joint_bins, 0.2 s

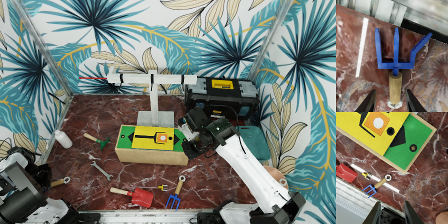R joints 33 73 81 -80 -1 2, 216 -164 244, 24 19 -95, 51 -86 -5, 35. L joints 47 83 44 -52 1 -63, 149 457 42, -2 -1 -100, 94 33 -2, 45. Camera -108 -64 896, 62 -2 -78, 0 -100 2

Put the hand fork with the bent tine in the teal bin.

128 128 128 128 128 128 95 128 131 124 134 128 128 119
